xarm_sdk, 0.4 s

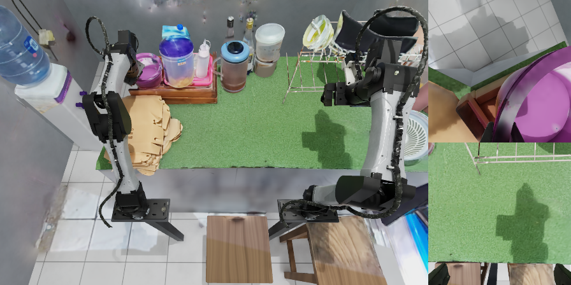R 277 -356 307, 48 0 -88, -1 -100 0, 93. L 515 377 153, 39 25 -89, 84 -48 23, 15. Camera -187 14 901, 47 2 -88, 1 -100 -2
right.set_servo_cartesian([277.3, -356.3, 307.1, -179.8, -28.7, -0.8])
right.set_gripper_position(850)
left.set_servo_cartesian([515.3, 376.6, 152.9, 165.4, -23.5, 66.2])
left.set_gripper_position(139)

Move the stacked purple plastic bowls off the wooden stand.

left.set_gripper_position(75)
